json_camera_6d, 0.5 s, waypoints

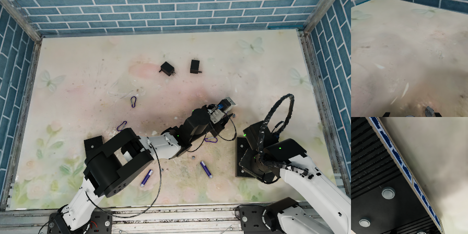R 248 170 773, 1 34 94, 84 51 -19, 27. L 181 -19 836, 78 -41 48, 58 76 -29, 35. Camera 828, -2 -34 -94
{"right": {"position": [0.248, 0.170, 0.773], "rotation": [0.550, -0.788, 0.277, 0.835, 0.515, -0.194], "gripper": 0.027}, "left": {"position": [0.181, -0.019, 0.836], "rotation": [0.250, -0.502, -0.828, 0.579, 0.763, -0.288], "gripper": 0.035}}

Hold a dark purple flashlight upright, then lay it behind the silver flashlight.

{"right": {"position": [0.252, 0.175, 0.776], "rotation": [0.557, -0.779, 0.287, 0.830, 0.515, -0.213], "gripper": 0.027}, "left": {"position": [0.179, -0.012, 0.844], "rotation": [0.274, -0.519, -0.809, 0.590, 0.755, -0.285], "gripper": 0.034}}
